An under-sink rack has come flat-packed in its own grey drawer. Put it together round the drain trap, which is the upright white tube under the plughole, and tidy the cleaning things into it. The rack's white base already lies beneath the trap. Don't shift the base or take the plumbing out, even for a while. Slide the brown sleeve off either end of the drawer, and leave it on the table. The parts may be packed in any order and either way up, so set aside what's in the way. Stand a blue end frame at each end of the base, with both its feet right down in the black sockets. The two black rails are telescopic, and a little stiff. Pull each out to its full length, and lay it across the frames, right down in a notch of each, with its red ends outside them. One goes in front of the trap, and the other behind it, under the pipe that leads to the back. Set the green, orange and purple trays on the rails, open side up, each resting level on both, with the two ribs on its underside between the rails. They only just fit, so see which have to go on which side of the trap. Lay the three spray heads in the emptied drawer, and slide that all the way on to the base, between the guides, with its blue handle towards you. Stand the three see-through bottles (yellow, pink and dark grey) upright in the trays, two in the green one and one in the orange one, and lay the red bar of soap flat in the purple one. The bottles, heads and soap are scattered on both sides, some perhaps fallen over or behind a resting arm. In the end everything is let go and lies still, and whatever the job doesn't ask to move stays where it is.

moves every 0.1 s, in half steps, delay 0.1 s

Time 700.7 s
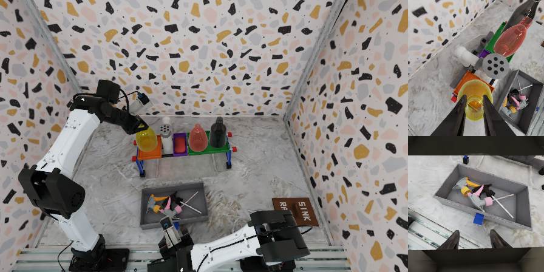C550 R476697300472564571590492543055 L445649388549577541565499424026

R524498505511548513500
R527504509513534509500
R525506511512520505500
R515506509512512503500
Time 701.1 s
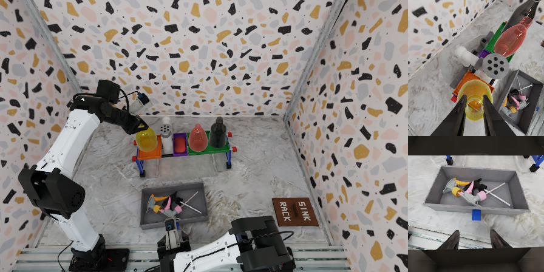C550 R477699299485564576598498521055 L445649388549577541565499424026

R508506506512508501500
R506508506512506501500
R506508506512504499500
R506506506512504499500
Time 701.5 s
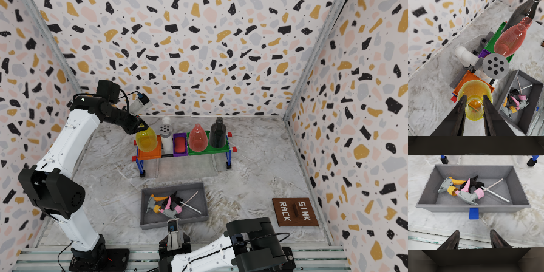C550 R478702299487563576599500517055 L445649388549577541565499424026

R504502506512502499500
R504498506512502499500
R504494506512500499500
R504494508512500499500
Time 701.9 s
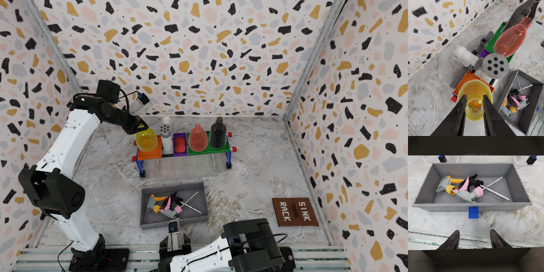C550 R478703299488563576599500515055 L445649388549577541565499424026

R504494508512500497500
R504494508512500497500
R504494508512500497500
R504494506510500497500
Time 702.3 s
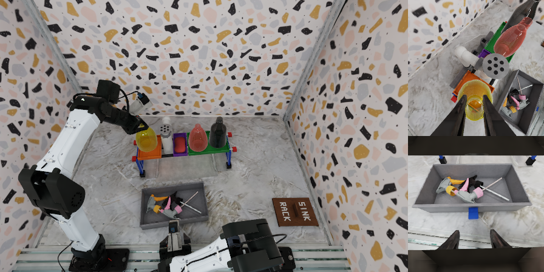C550 R478703299488562578599500515055 L445649388549577541565499424026

R502494504506500498500
R502496502
hold
hold
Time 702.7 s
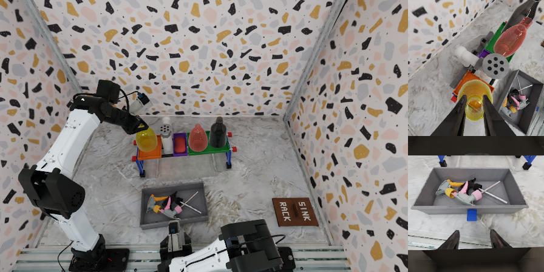C550 R479702300489559580599499515055 L445649388549577541565499424026

hold
hold
hold
hold
hold
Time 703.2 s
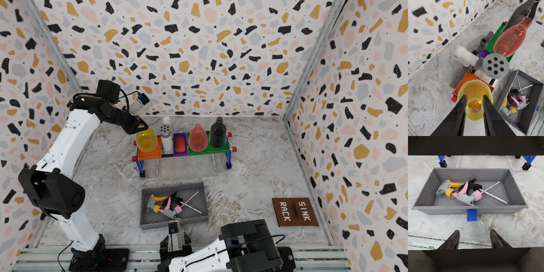C550 R479702300489559580599499515055 L445649388549577541565499424026

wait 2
L502506500
L504512502
L504516504
L506514506
L506506508
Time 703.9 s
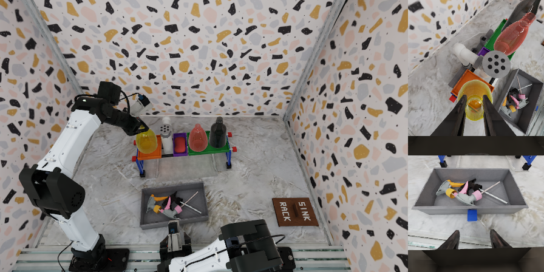C550 R479702300489559580599499515055 L445651388549578540565498424026

L504500508
L504502506506500500490
L506506506
L506512504
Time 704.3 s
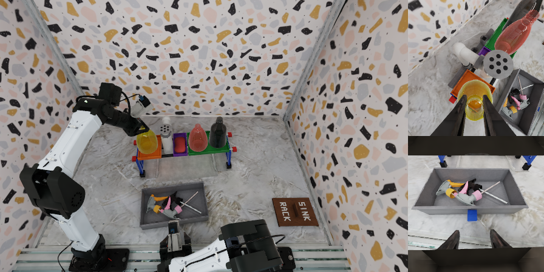C550 R479702300489559580599499515055 L445653388549578539565498424026

L504506504506500500490
L504502504508500500490
L504500502508500500490
L504504502508500500490
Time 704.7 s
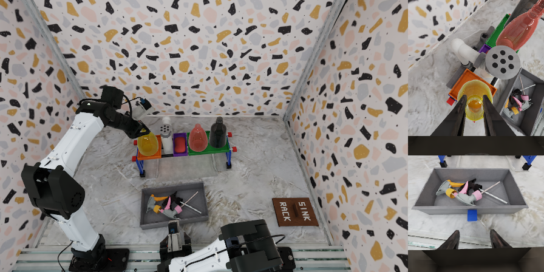C550 R479702300489559580599499515055 L445657389549578539565497424026

L504508502506500500490
L500500500500500500490
L500500500500500500490
hold
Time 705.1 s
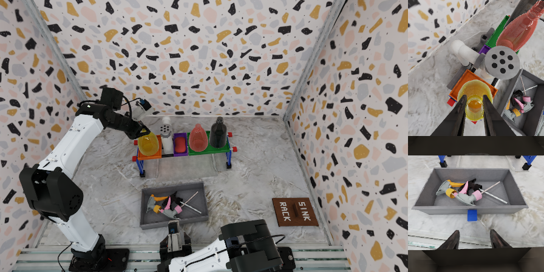C550 R479702300489559580599499515055 L445657389549577541565499424026

hold
R493520520 L500500500500500500529
R486538541 L500500500500500500529
R485548551 L500500500500500500520
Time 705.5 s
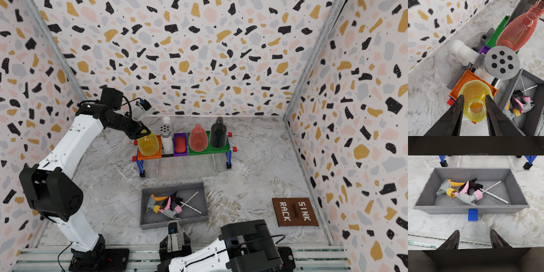C550 R478703300488559580599499516055 L445657389549577541565499424044

R489552555
R486542543
R486534535
R491522525 L485478487
